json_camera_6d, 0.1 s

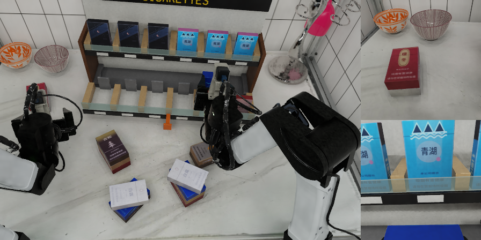R 89 -113 807, 0 -82 58, 100 6 8, 50. L -363 -14 786, -34 -56 76, 94 -16 30, 92. Camera 742, 5 -59 -80
{"right": {"position": [0.089, -0.113, 0.807], "rotation": [0.095, -0.574, -0.814, 0.996, 0.055, 0.077], "gripper": 0.050}, "left": {"position": [-0.363, -0.014, 0.786], "rotation": [0.045, -0.811, -0.584, 0.940, -0.162, 0.299], "gripper": 0.092}}

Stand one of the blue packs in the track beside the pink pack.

{"right": {"position": [0.097, -0.127, 0.800], "rotation": [0.118, -0.515, -0.849, 0.992, 0.096, 0.080], "gripper": 0.039}, "left": {"position": [-0.363, -0.014, 0.786], "rotation": [0.045, -0.811, -0.584, 0.940, -0.163, 0.299], "gripper": 0.092}}
